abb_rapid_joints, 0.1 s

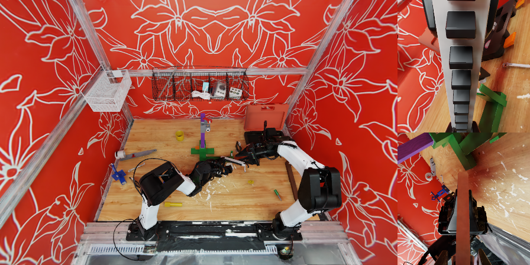R joints 5 92 68 -54 -59 44, 299 -138 170, 5 86 -51, -53 -41 -74, 27. L joints -51 111 40 62 -7 48, 323 -66 113, 71 -69 -15, -54 -39 -74, 16. Camera -138 59 881, 65 1 -76, 0 -100 -1
T_ROB_R: MoveAbsJ [4.9,92.4,67.6,-54.1,-58.6,43.9], vmax, fine, tool0;
T_ROB_R: g_MoveTo 26.5;
T_ROB_L: MoveAbsJ [-50.8,110.8,40.3,62.0,-7.2,48.4], vmax, fine, tool0;
T_ROB_L: g_MoveTo 15.7;

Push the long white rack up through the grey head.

T_ROB_R: MoveAbsJ [6.3,94.1,67.3,-51.0,-58.9,45.6], vmax, fine, tool0;
T_ROB_R: g_MoveTo 27.0;
T_ROB_L: g_MoveTo 0.0;
